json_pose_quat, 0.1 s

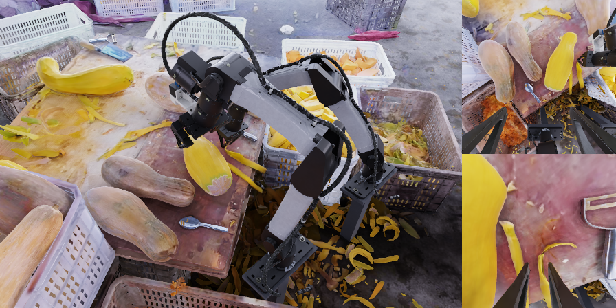R 422 29 357, 21 10 -97, 1 -99 -10, 28. L 274 264 624, 44 -1 -90, 2 -100 2, 93. Camera -281 673 1210, 53 -50 -69, -68 -73 1
{"right": {"position": [0.422, 0.029, 0.357], "rotation": [0.052, -0.993, 0.000, -0.105], "gripper": 0.028}, "left": {"position": [0.274, 0.264, 0.624], "rotation": [0.006, 0.974, 0.010, 0.226], "gripper": 0.093}}

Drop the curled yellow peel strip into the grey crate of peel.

{"right": {"position": [0.416, 0.029, 0.339], "rotation": [0.050, -0.994, -0.008, -0.097]}}
